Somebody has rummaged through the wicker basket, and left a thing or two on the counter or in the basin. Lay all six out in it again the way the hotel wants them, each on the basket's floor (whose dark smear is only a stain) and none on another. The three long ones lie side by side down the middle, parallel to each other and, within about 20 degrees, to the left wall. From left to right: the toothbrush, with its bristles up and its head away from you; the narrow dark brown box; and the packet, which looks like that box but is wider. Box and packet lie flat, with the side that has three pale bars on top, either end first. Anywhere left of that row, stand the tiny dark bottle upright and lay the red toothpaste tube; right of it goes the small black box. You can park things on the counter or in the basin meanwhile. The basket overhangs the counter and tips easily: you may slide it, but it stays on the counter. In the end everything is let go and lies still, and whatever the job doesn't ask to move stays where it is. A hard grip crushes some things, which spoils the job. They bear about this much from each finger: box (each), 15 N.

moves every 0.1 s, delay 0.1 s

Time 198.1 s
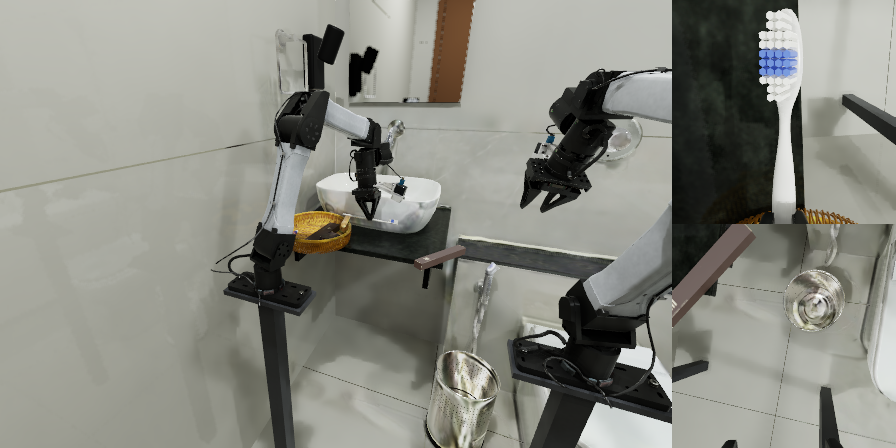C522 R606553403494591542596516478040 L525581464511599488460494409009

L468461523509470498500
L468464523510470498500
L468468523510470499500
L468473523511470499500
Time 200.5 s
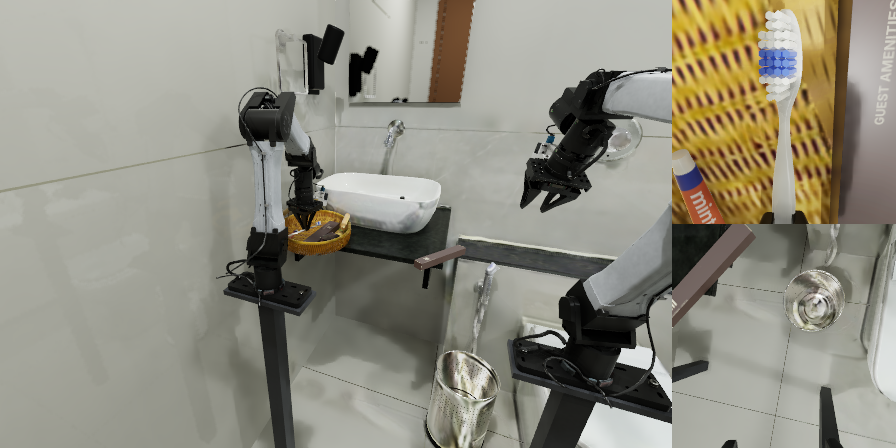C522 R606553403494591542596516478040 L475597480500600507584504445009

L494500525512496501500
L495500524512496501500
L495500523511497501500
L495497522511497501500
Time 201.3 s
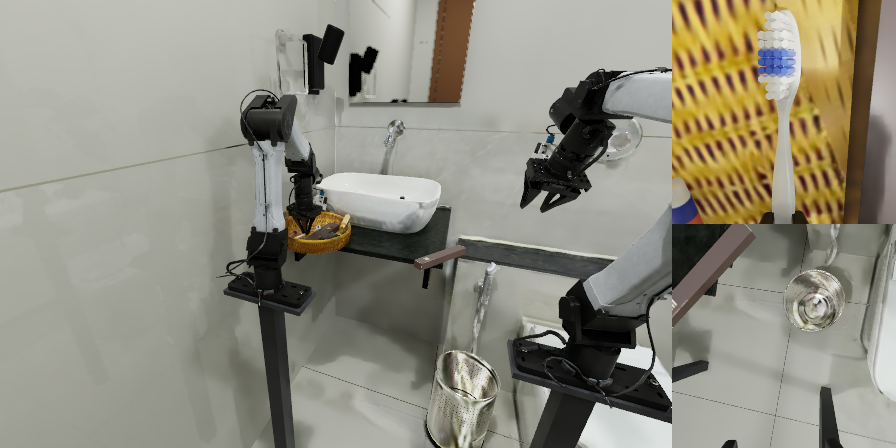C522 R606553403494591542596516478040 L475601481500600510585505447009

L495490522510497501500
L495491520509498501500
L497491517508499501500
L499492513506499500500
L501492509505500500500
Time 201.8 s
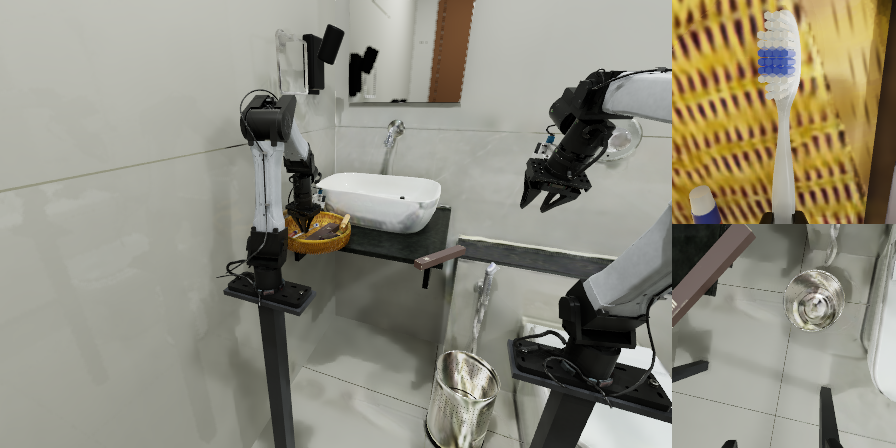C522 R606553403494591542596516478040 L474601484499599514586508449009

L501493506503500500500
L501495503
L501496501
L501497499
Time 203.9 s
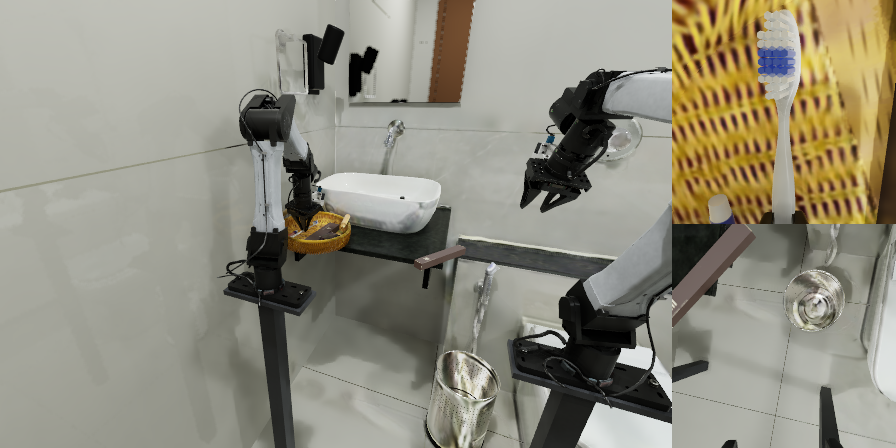C522 R606553403494591542596516478040 L474600486499598519586510450009

L498512499
L498510499
L500508499
L500508498
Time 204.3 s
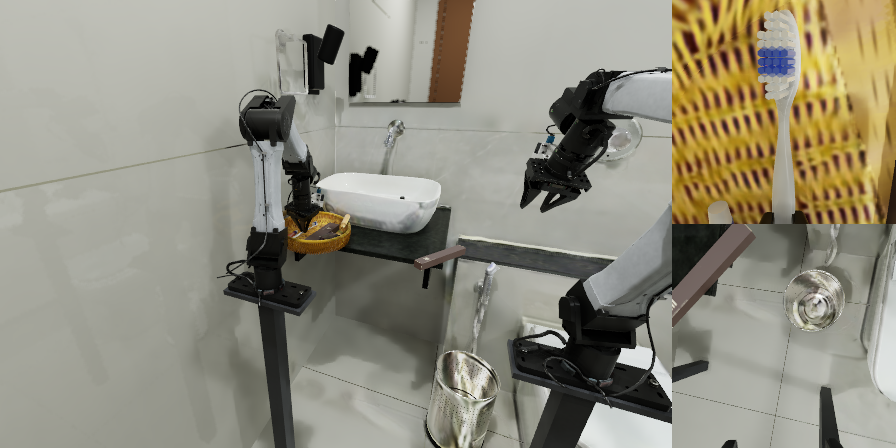C522 R606553403494591542596516478040 L473602487499598520586511451009

L500508497
L500508497
L500507497
L500505498
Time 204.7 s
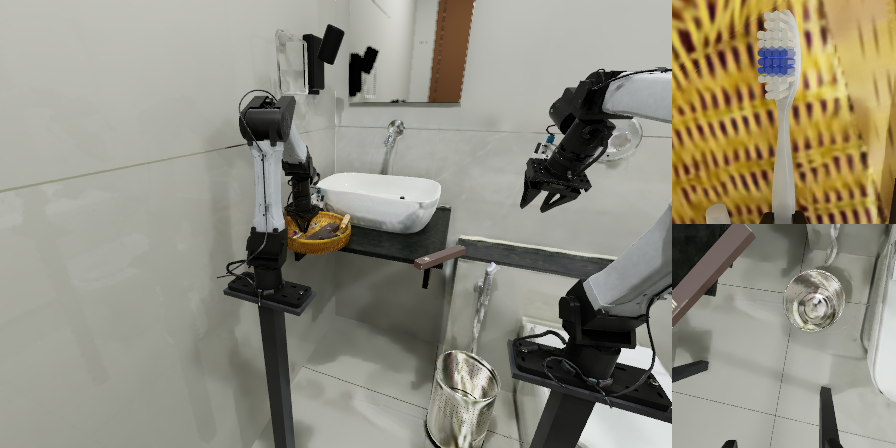C522 R606553403494591542596516478040 L473602486500598520586511450009

L500504499
L500503499
L500503499
L500502499
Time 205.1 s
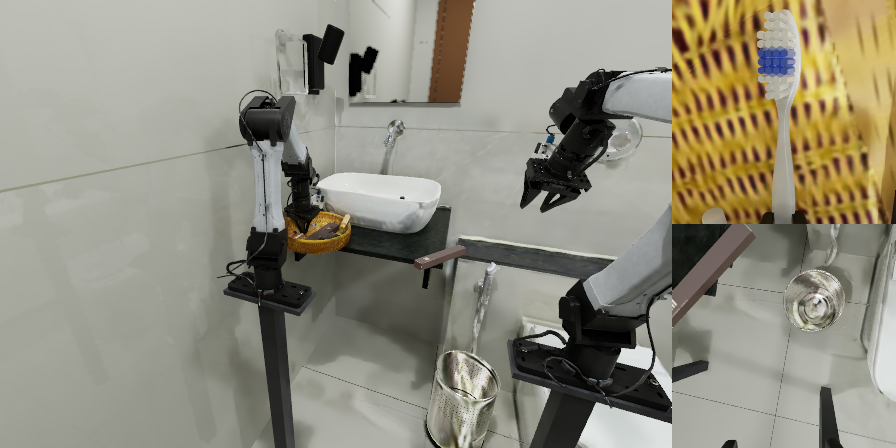C522 R606553403494591542596516478040 L473603486500598520586510450009

hold
hold
hold
hold
L500500499500500500514
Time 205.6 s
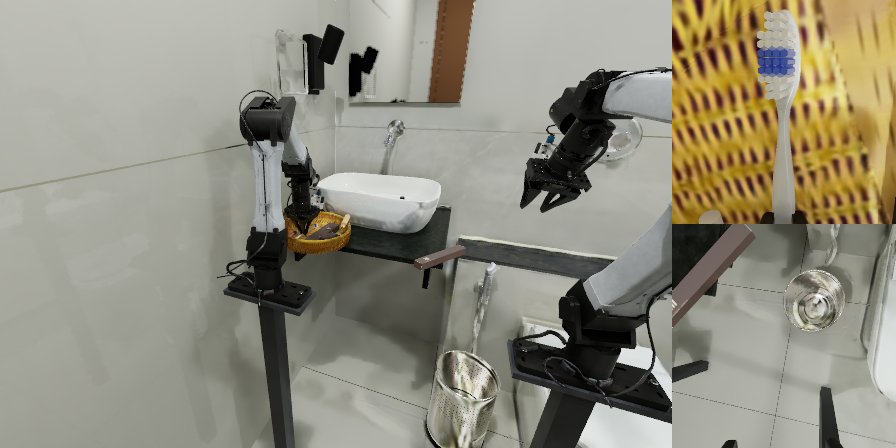C522 R606553403494591542596516478040 L473603486500598520586510450009

L500500500500500500512
L500500499500500500507
hold
hold
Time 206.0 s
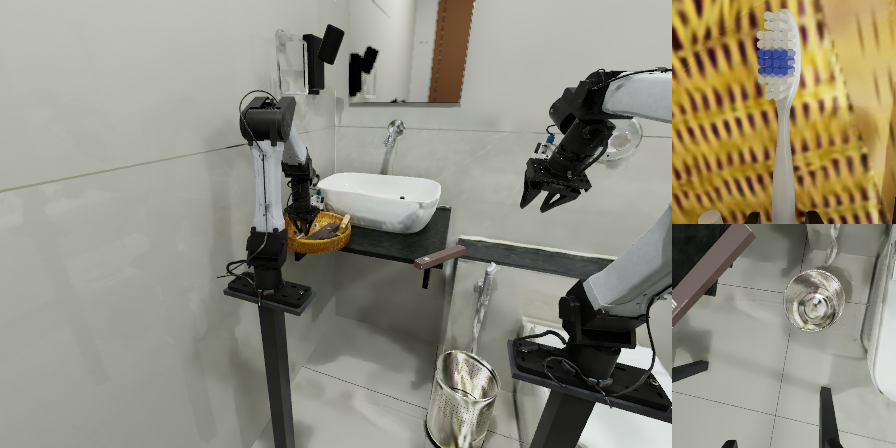C522 R606553403494591542596516478040 L473604486500598520586510450021

hold
L502486500
L503472499
L505454499
L506438501
L514436499
L521443491501501499500
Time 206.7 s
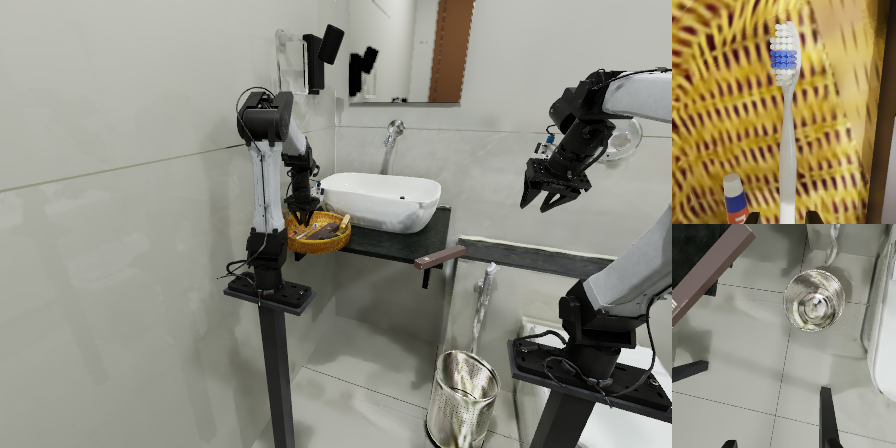C522 R606553403494591542596516478040 L474593487500598520586510449021

L531463481498502499506
L536478477498503499506
L540485478499502499500
L541485482501502498506
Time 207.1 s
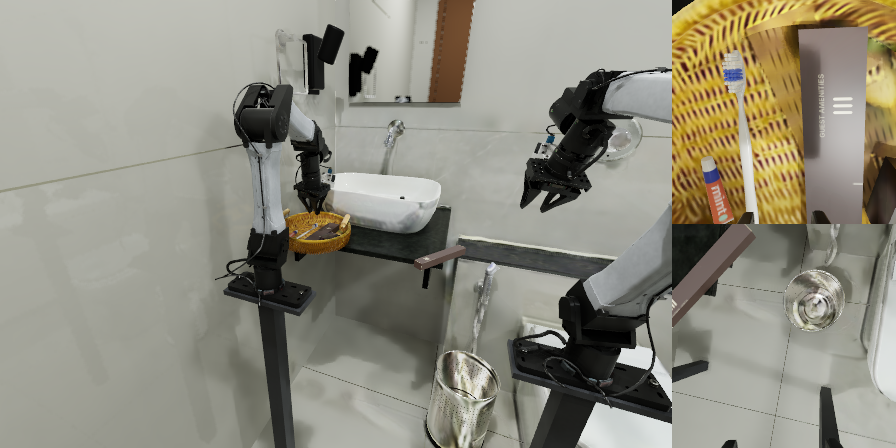C522 R606553403494591542596516478040 L484584483503598519582508444027

L540484485502501497506
L540483487504501497500
L541482489504501496506
L543482489505501496505
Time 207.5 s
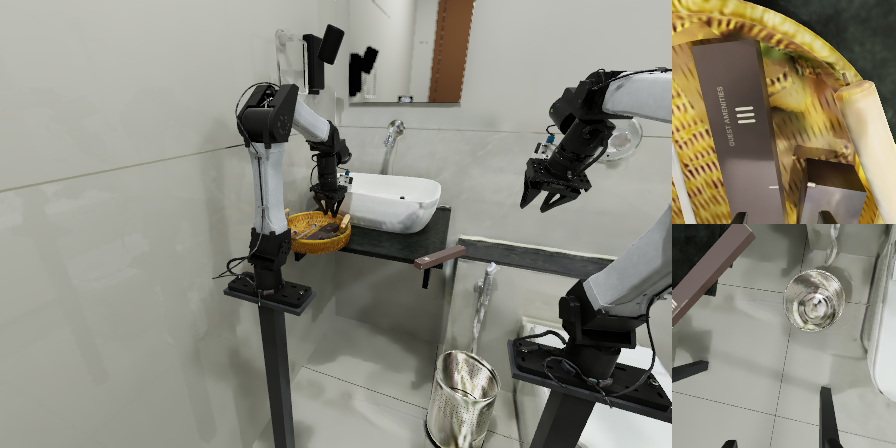C522 R606553403494591542596516478040 L498583476505598516579506439034

L542482490505500496500
L543486490504500496506
L543489491504500496506
L542493492503501497500
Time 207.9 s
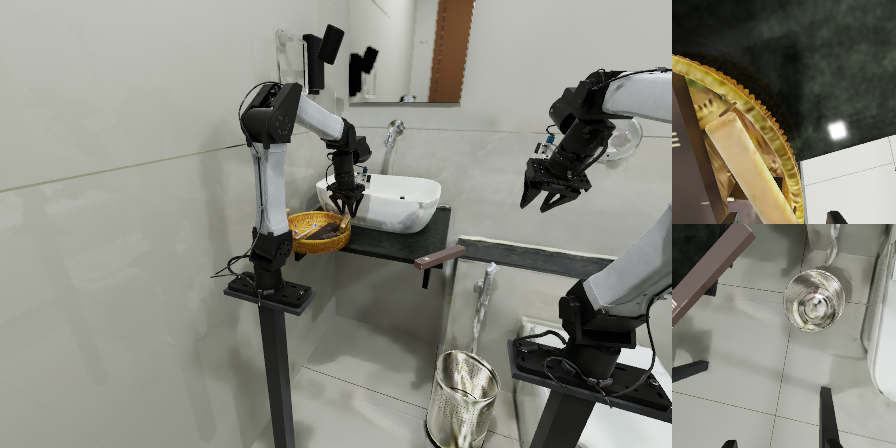C522 R606553403494591542596516478040 L512581470510598518575504434042

L543496492503501497500
L544497493504501497500
L545497494504501496500
L546498494505501496500
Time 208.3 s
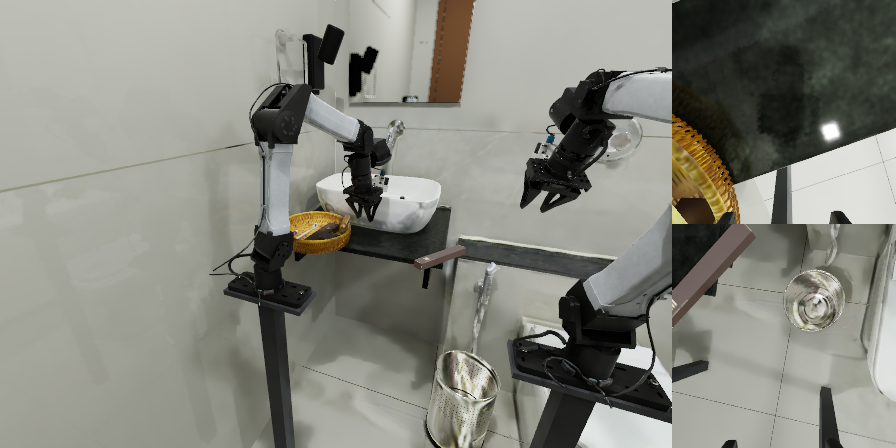C522 R606553403494591542596516478040 L524582464513598516571502430043

L546499495505501496500
L546500494505501496500
L546501494505501495500
L547502494505501495500
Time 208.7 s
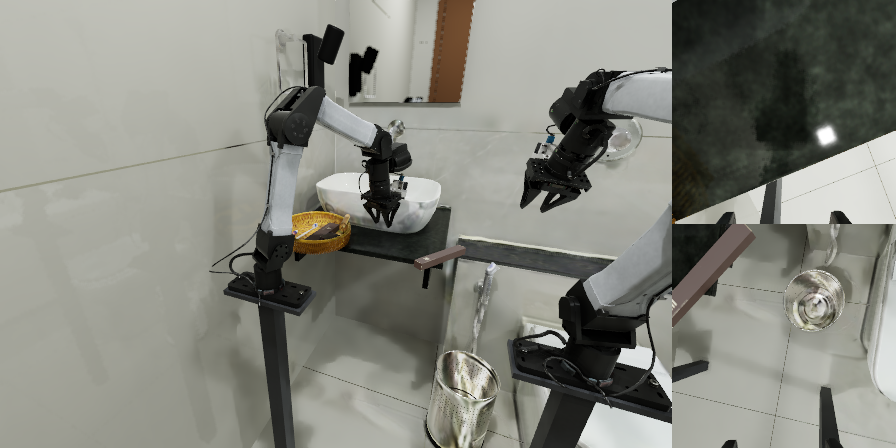C522 R606553403494591542596516478040 L537585460516597516568502426043

L547503494504501495500
L548504494504501495500
L548504494504502495500
L545503494505501495500
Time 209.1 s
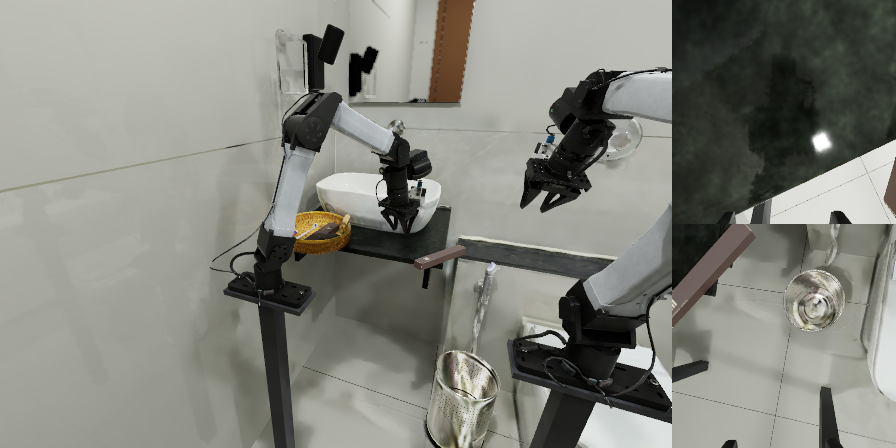C522 R606553403494591542596516478040 L550589455519597516564500423043

L535500497505500495500
L530499499504500496500
L527497500504500496500
L528497501504500496500
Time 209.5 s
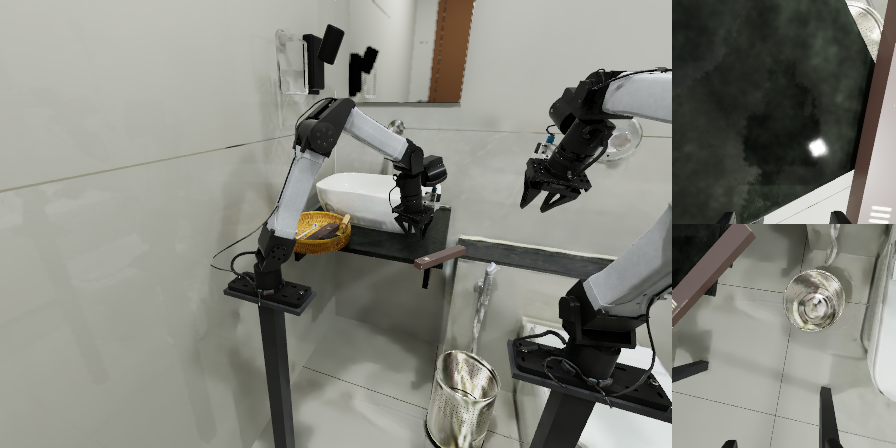C522 R606553403494591542596516478040 L560592452521596516561499421043

L525498499504500497500
L521498499504500497500
L518497501504499497500
L517496501503499497500
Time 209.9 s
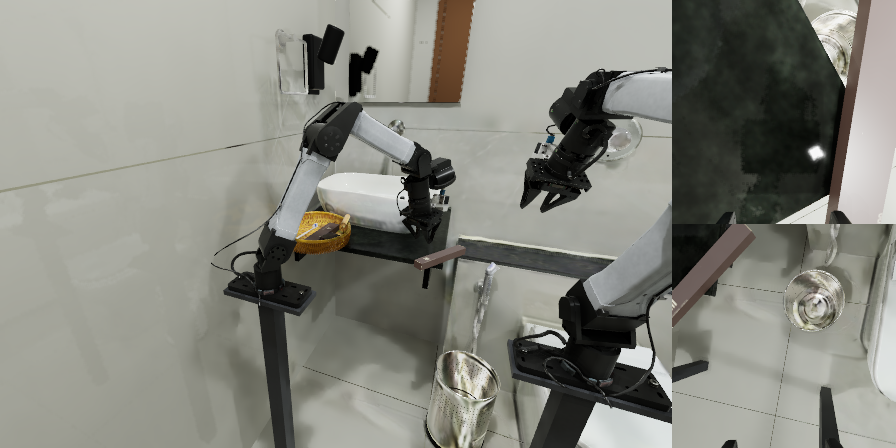C522 R606553403494591542596516478040 L565593450523596516560499420043

L518496501503499497500
L518496501503499497500
L517497500503499497500
L514496501503499498500
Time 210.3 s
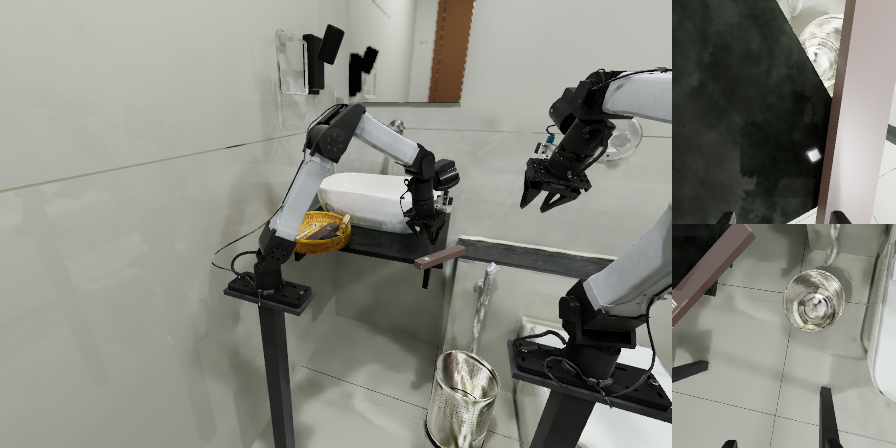C522 R606553403494591542596516478040 L568594450524596516559499419043

L511495502503499498500
L510494503503499498500
L508494503503498498500
L508494503503498498500
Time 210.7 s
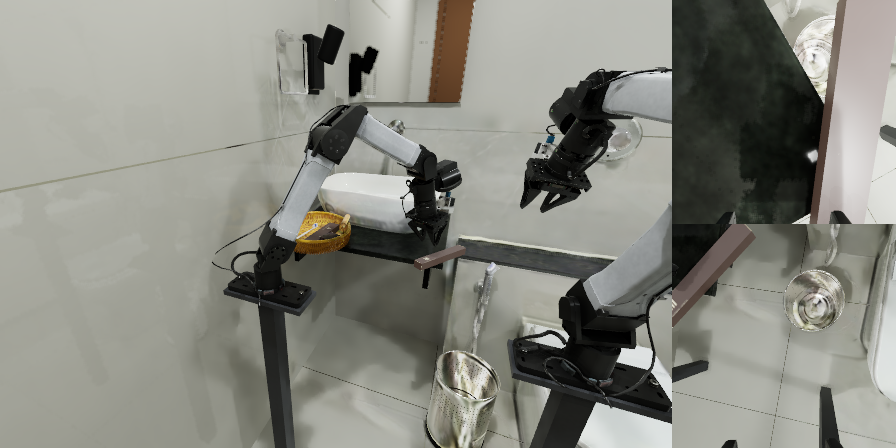C522 R606553403494591542596516478040 L569594449524596516559499419043

L508494503503498498500
L507495502503499498500
L504498502
L502500501
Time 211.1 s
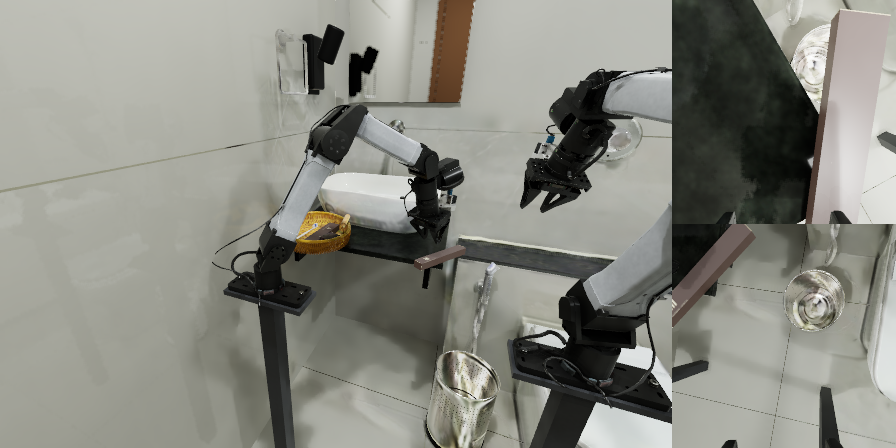C522 R606553403494591542596516478040 L570593450525595518560499420043

hold
hold
hold
hold
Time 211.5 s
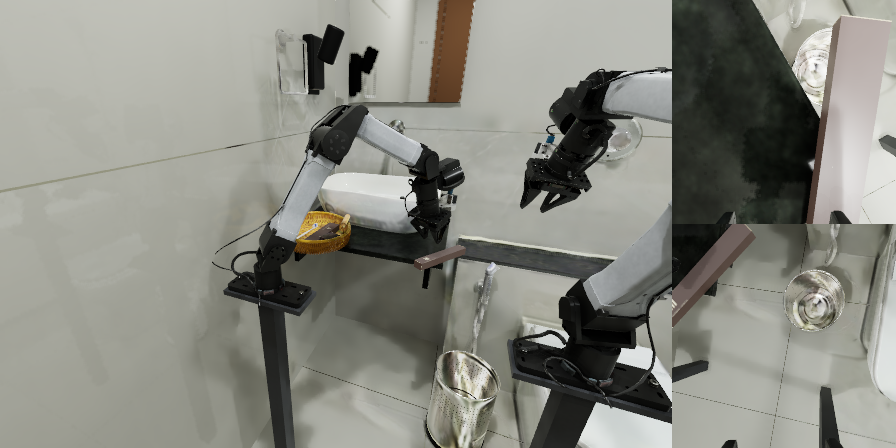C522 R606553403494591542596516478040 L571593450526595519560500420043

L503500494500503500500
L505500489500505500500
L507500486500506500500
L506499490500505500500
L505499492500505500506
L504499494500505500506
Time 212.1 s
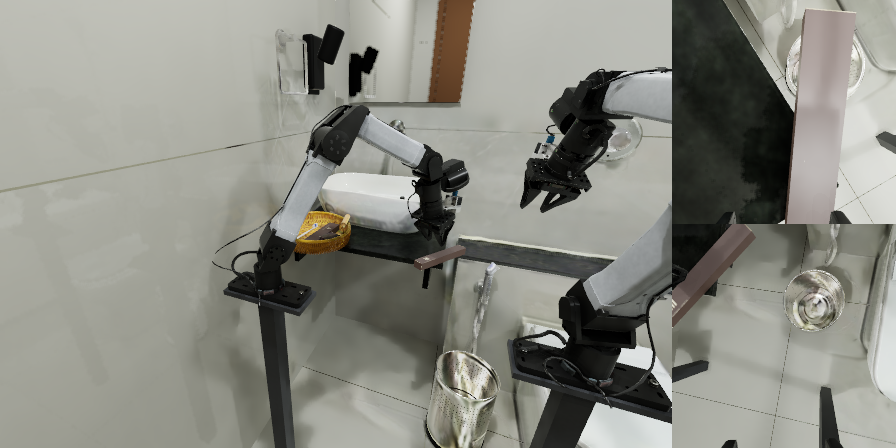C522 R606553403494591542596516478040 L573593446527595518557500418045

L504499493499506500500
L505499491499507500500
L505499490499507500500
L504500490499506500500
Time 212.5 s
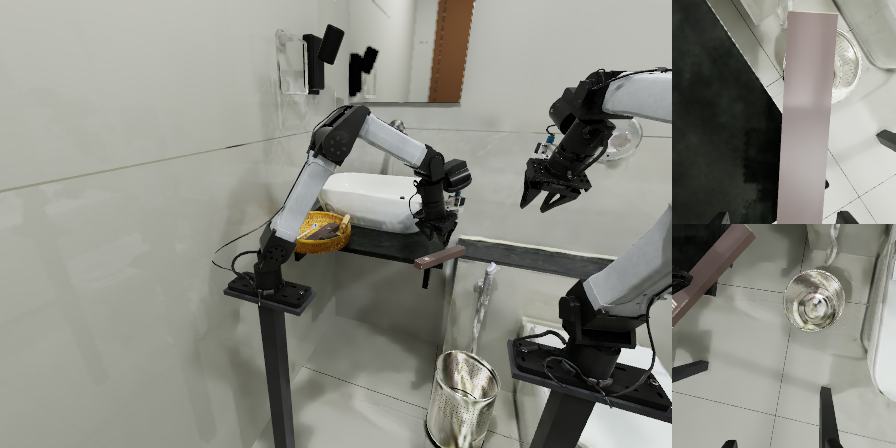C522 R606553403494591542596516478040 L574593445527595518555500416049

L503500493499505501500
L502500495499504500500
L501500497499503500500
L499500497499503501500
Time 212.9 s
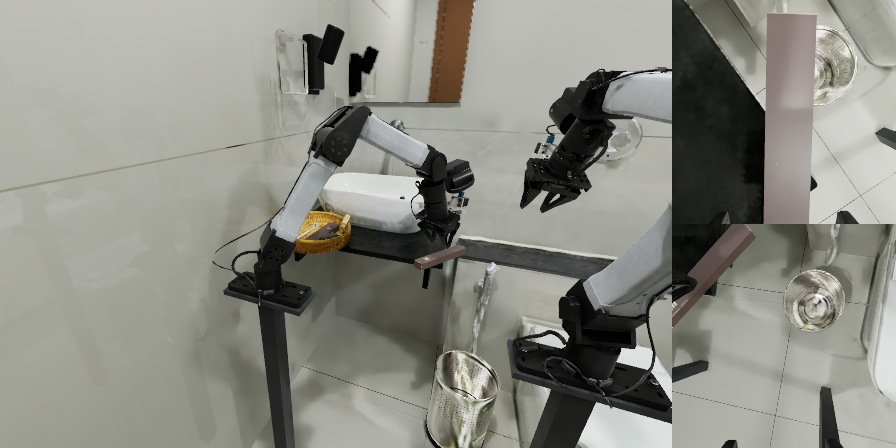C522 R606553403494591542596516478040 L575593443528594518553500415049

L499500497499503501500
L499500497499503501500
L499500497
L499500498
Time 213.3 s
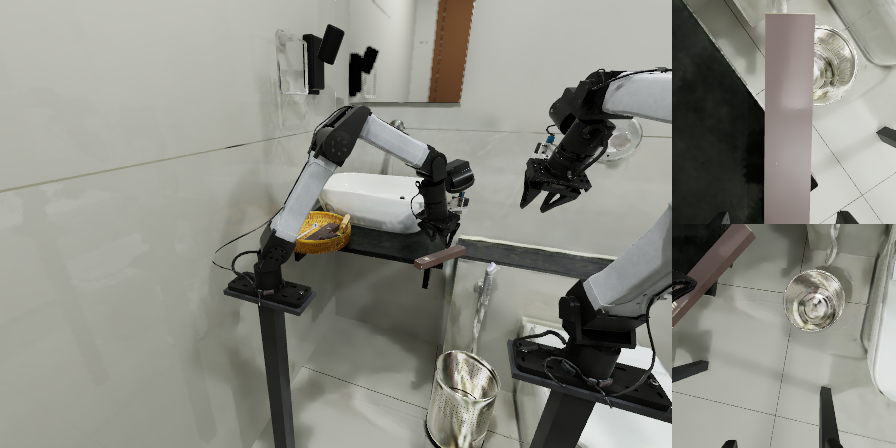C522 R606553403494591542596516478040 L575593443528594518551501414049

L499500498
hold
hold
hold
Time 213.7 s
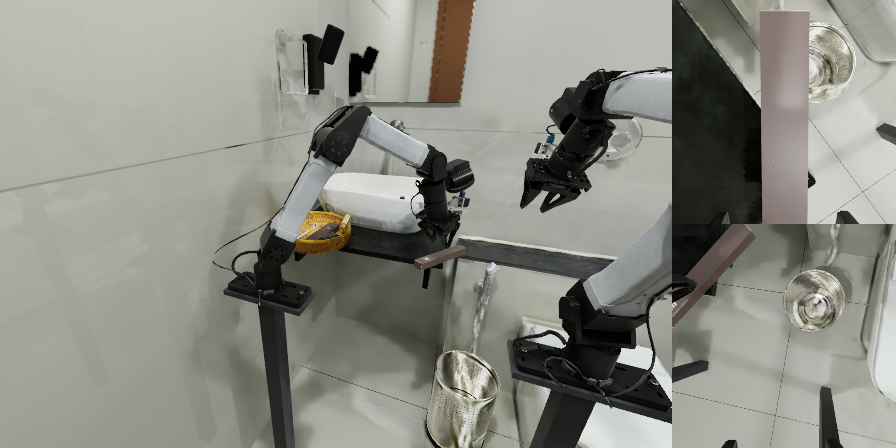C522 R606553403494591542596516478040 L575593443528595517550501414049

hold
hold
L504509502
L506515503
L508519504
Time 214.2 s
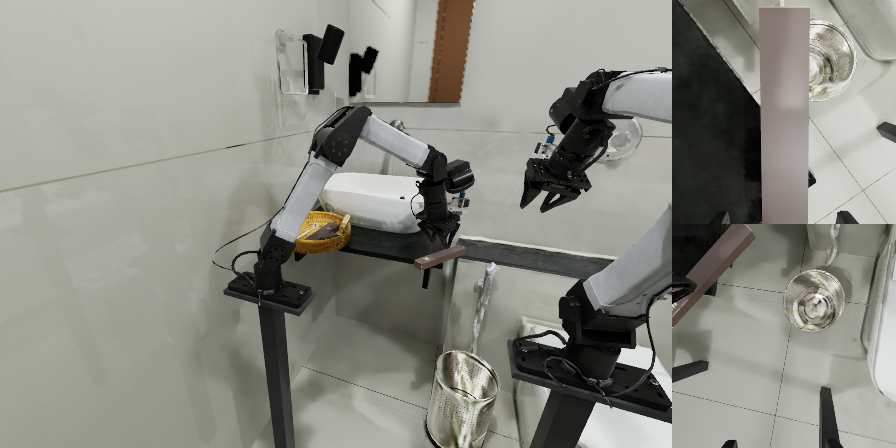C522 R606553403494591542596516478040 L575594443527595516550501414049

L508514504
L507509504
L507506503501500496500
L506507503501500496500
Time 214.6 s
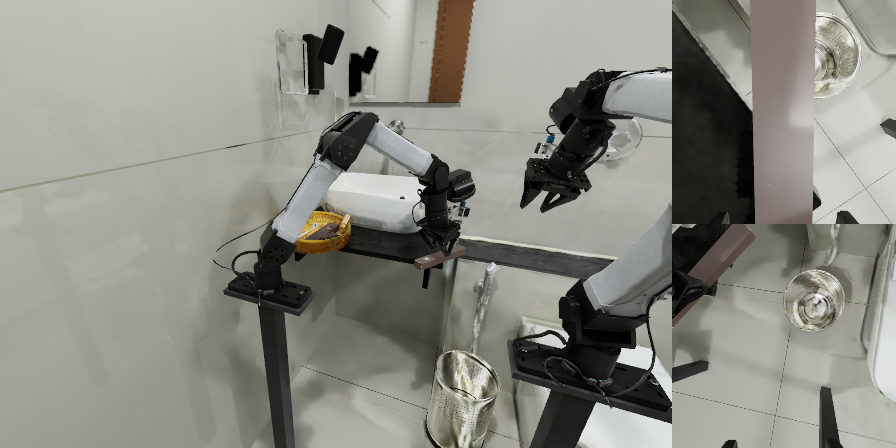C522 R606553403494591542596516478040 L576599443525595516550501414049

L503510502
L500514501
L498516501
L498516501
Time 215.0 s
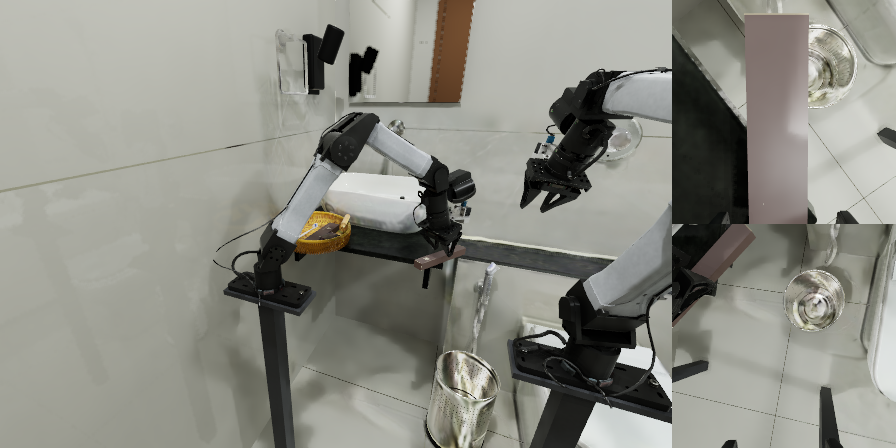C522 R606553403494591542596516478040 L578600444528595516550500413049

L498513501500500501495
L498509501500500500495
L498507501500500500495
L498505501500500500495
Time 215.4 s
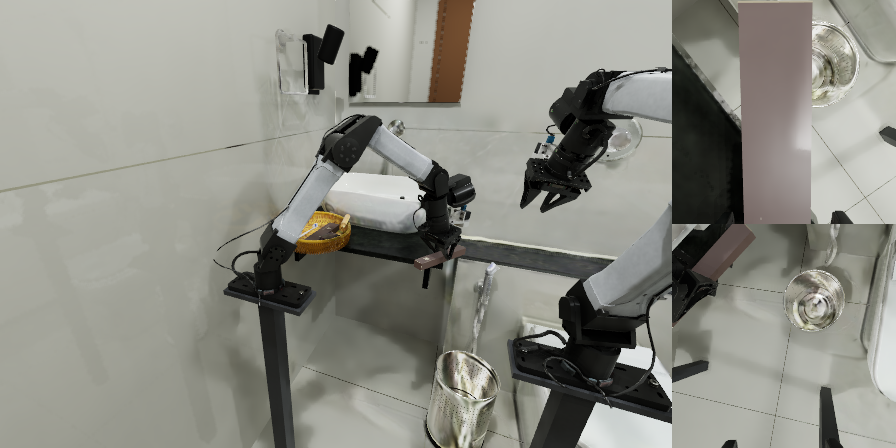C522 R606553403494591542596516478040 L578602444528595516550500413044

L498505501500499500495
L497505501500499500495
L497505501500499500495
L497504501499499500495
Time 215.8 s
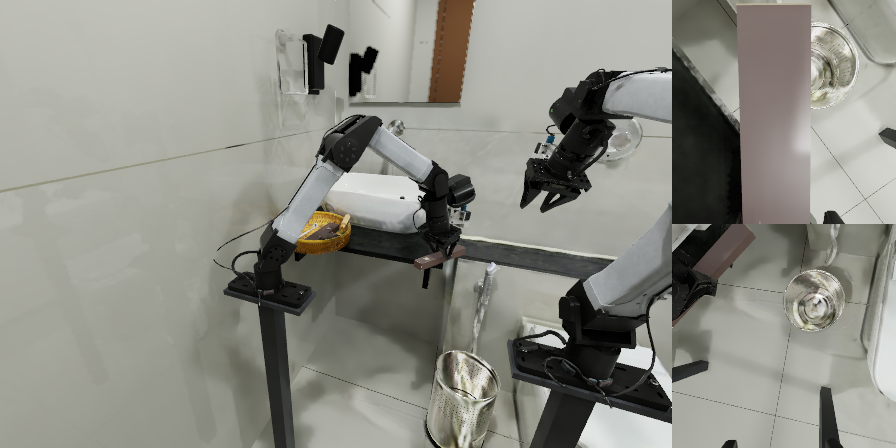C522 R606553403494591542596516478040 L578603444528595516550500413037

L500500501500500500495
L501498501500500499495
L501499500500500500495
L500499500500500500495
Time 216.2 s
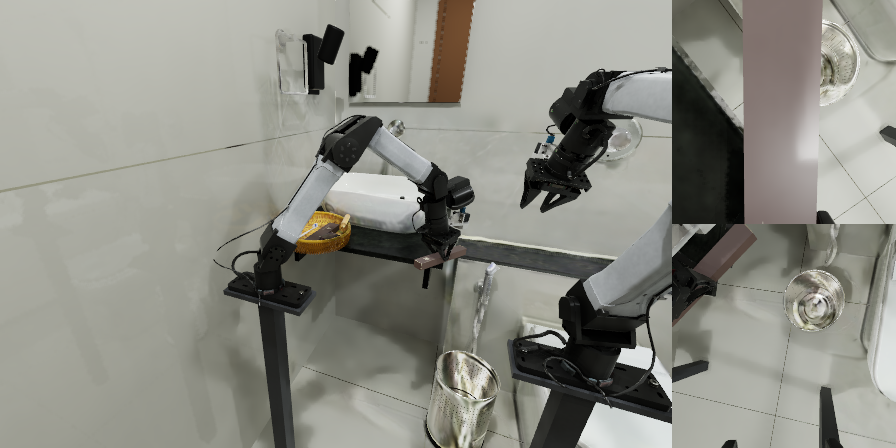C522 R606553403494591542596516478040 L577604443528595516550500413029

L500499500500500500495
hold
hold
hold
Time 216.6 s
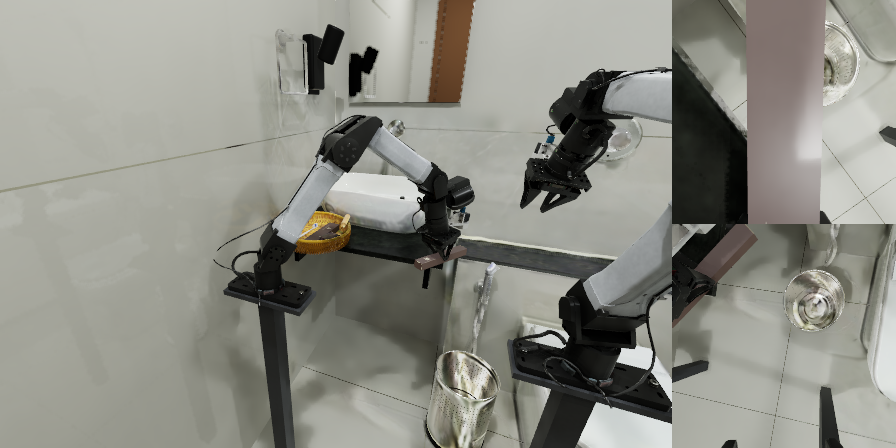C522 R606553403494591542596516478040 L577604443528595516550500413027

L500499500500500500508
hold
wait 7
L499481500
L498463500
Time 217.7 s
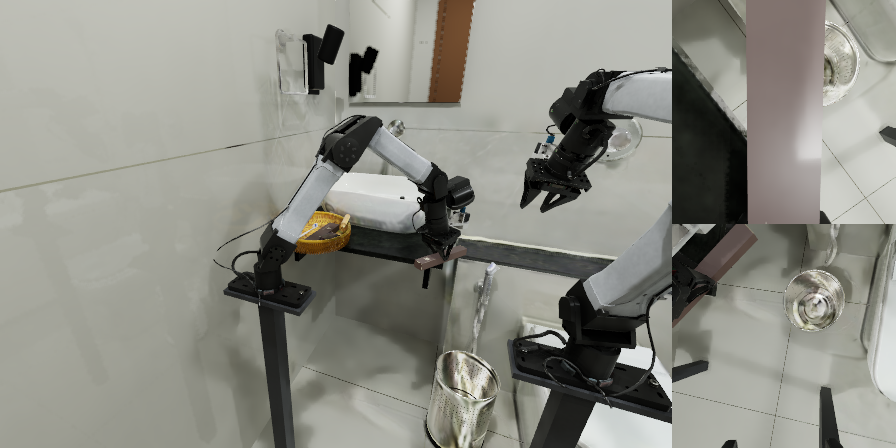C522 R606553403494591542596516478040 L577604443527595516550500413027

L486457503500498500500
L474456506501496498500
L468462507501495498500
L460471508501494499500
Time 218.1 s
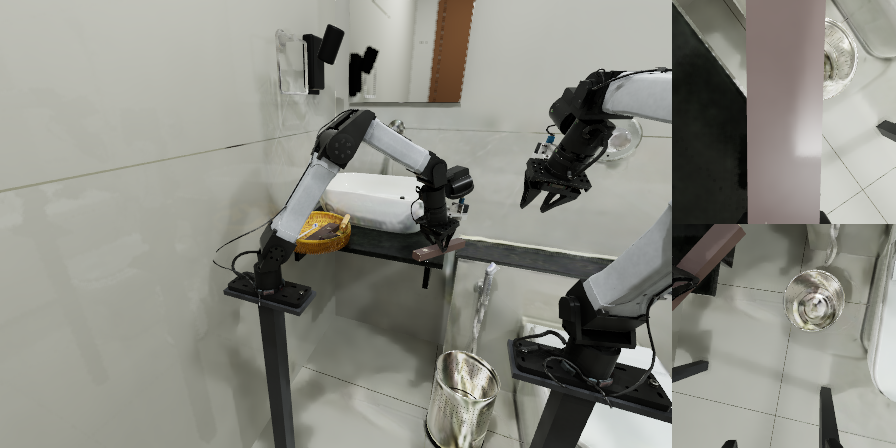C522 R606553403494591542596516478040 L573596444526595515551500414027

L459479509500494499500
L454484508500493500500
L468485507501495499500
L470483508501495497500
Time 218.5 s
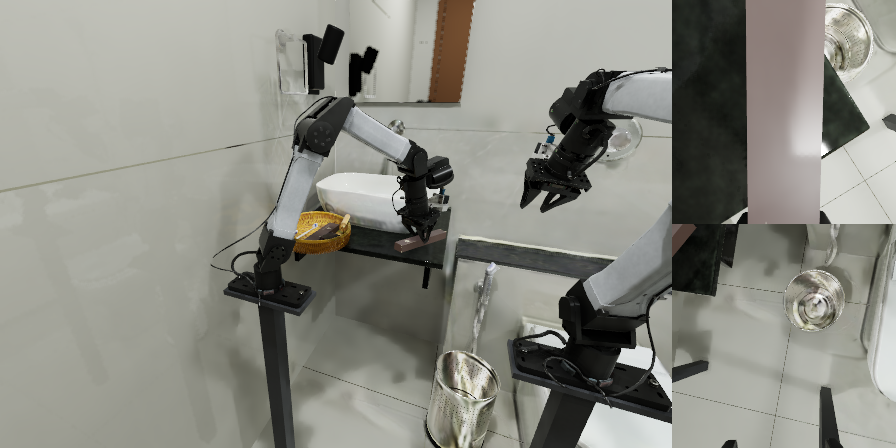C522 R606553403494591542596516478040 L560591446524596516556500417027

L467483508501495497500
L457483509501493498500
L470483508502495497500
L471483508502495497500
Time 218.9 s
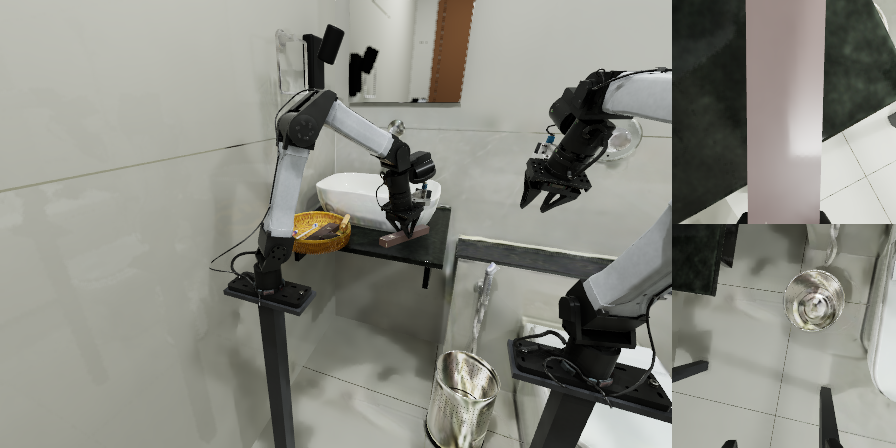C522 R606553403494591542596516478040 L549588449523596518561500421027

L467486508502496498500
L457488509501495499500
L468488508501496499500
L469487508501497499500
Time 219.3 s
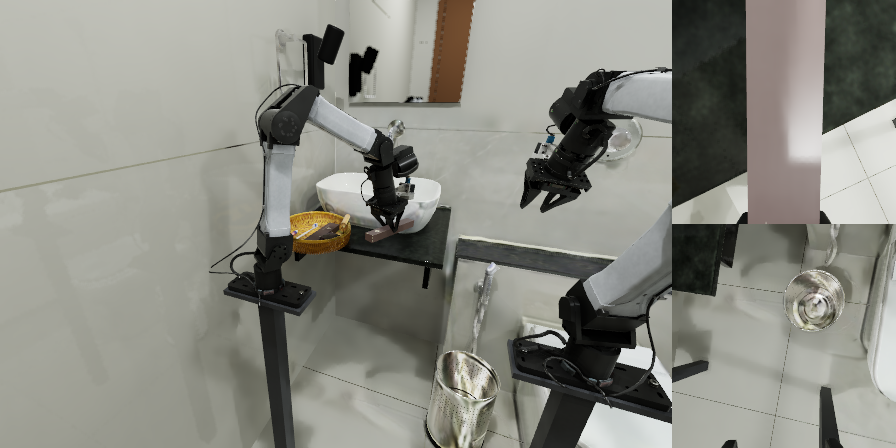C522 R606553403494591542596516478040 L539584452523595520566500425027

L467489509501497499500
L457491510500496500500
L453489513501495500500
L455489513501495500500
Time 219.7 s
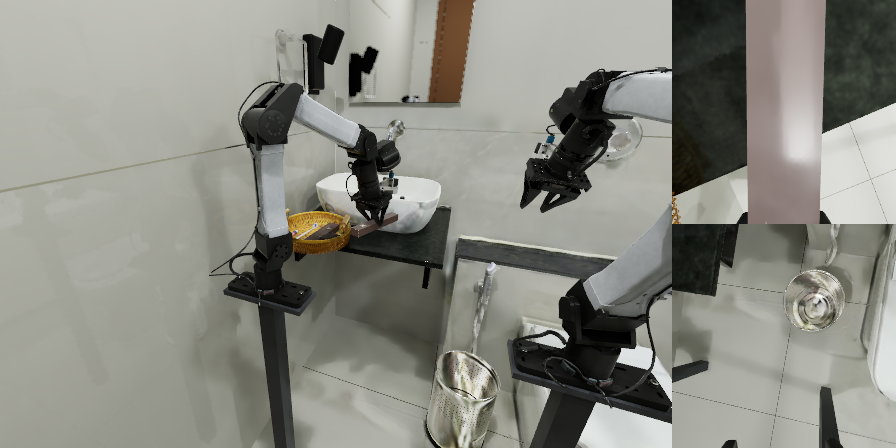C522 R606553403494591542596516478040 L528582456522595522571500429027

L457491512501496500500
L457494513500496500500
L457495514500497500500
L458495515500497500500
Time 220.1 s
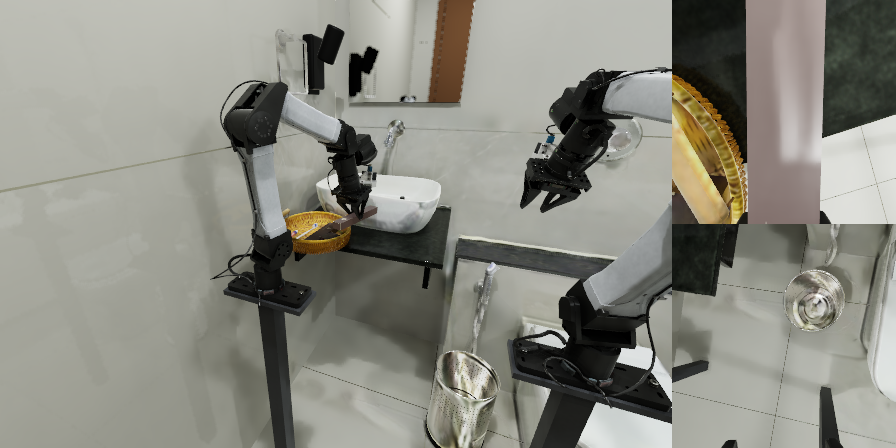C522 R606553403494591542596516478040 L514579463521595524577500436027

L472496508
L474496508500500500500
L471497510500500500500
L463496515500498499500
